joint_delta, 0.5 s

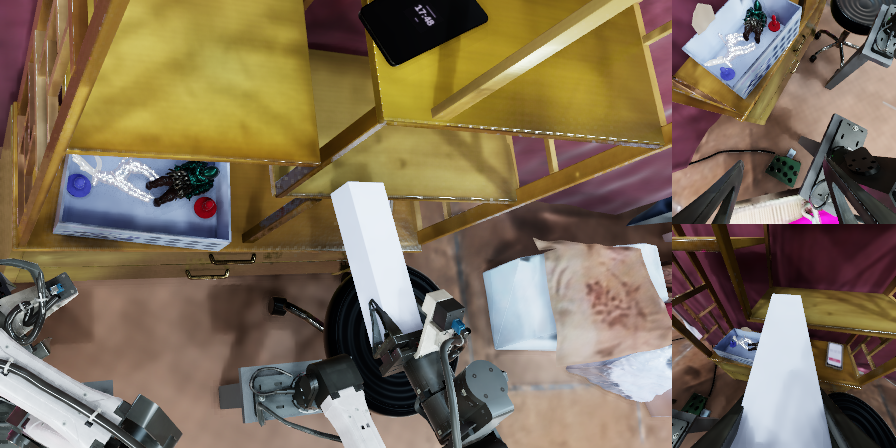R joints 10 23 74 -73 1 0, 108 -202 367, 92 16 -37, 17 -99 1, 51. L joints 52 69 57 -95 32 118, 142 255 172, 27 -52 -81, -88 -47 1, 79. Camera 4 344 1217, 22 -47 -85, -11 -88 46

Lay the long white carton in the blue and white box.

R736431458448494502496 L178443545498538327501
